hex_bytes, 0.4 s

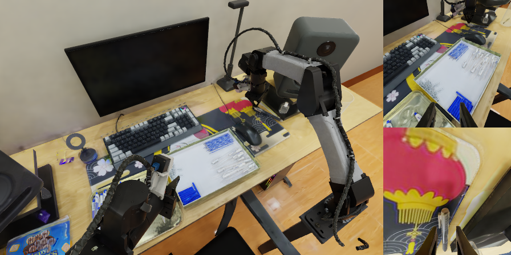R 298 602 645, 25 97 8, 62 -22 76, 25. L -54 476 221, 38 43 82, 91 0 -42, 31. Camera 644, 0 77 64, 100 0 0

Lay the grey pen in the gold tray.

7FC807804800800800B87800800800800800800A8C
